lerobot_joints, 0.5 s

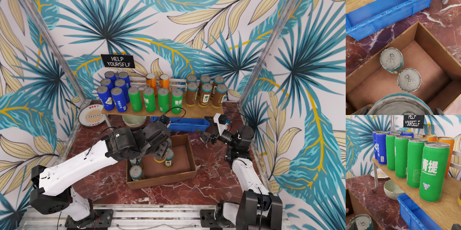R joints -10 70 37 36 -65 0, 338 -208 288, 57 82 1, 82 -57 3, 85. L joints -64 94 108 -70 -21 -26, 231 -20 306, 55 -30 -78, -51 -86 -3, 56. Camera -98 -59 896, 63 -2 -78, 0 -100 2
{"right_j1.pos": -10.1, "right_j2.pos": 70.3, "right_j3.pos": 37.1, "right_j4.pos": 35.9, "right_j5.pos": -65.3, "right_j6.pos": 0.1, "right_grip.pos": 91, "left_j1.pos": -63.6, "left_j2.pos": 94.2, "left_j3.pos": 107.9, "left_j4.pos": -69.9, "left_j5.pos": -21.4, "left_j6.pos": -25.9, "left_grip.pos": 60}

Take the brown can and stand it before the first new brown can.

{"right_j1.pos": 16.6, "right_j2.pos": 72.5, "right_j3.pos": 39.6, "right_j4.pos": 32.5, "right_j5.pos": -53.3, "right_j6.pos": -0.3, "right_grip.pos": 92, "left_j1.pos": -28.0, "left_j2.pos": 97.4, "left_j3.pos": 113.5, "left_j4.pos": -68.6, "left_j5.pos": 22.2, "left_j6.pos": 27.0, "left_grip.pos": 47}
